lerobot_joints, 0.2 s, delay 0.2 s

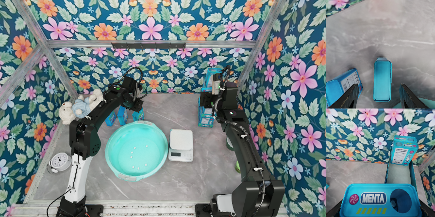R joints 1 79 77 -24 -3 -1, 438 -284 331, 89 7 -44, 8 -100 1, 79. L joints -22 134 129 -58 1 3, 522 90 139, 42 -18 -89, -43 -90 -1, 61. Camera -112 -61 905, 63 -1 -78, -1 -100 0
{"right_j1.pos": 1.4, "right_j2.pos": 78.7, "right_j3.pos": 77.1, "right_j4.pos": -23.7, "right_j5.pos": -3.1, "right_j6.pos": -1.2, "right_grip.pos": 84, "left_j1.pos": -21.9, "left_j2.pos": 134.0, "left_j3.pos": 129.0, "left_j4.pos": -57.5, "left_j5.pos": 0.9, "left_j6.pos": 2.9, "left_grip.pos": 65}

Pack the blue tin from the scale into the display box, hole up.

{"right_j1.pos": -2.6, "right_j2.pos": 85.1, "right_j3.pos": 84.1, "right_j4.pos": -24.6, "right_j5.pos": -0.6, "right_j6.pos": 0.5, "right_grip.pos": 77, "left_j1.pos": -22.3, "left_j2.pos": 135.2, "left_j3.pos": 128.7, "left_j4.pos": -57.4, "left_j5.pos": 1.7, "left_j6.pos": 3.7, "left_grip.pos": 64}
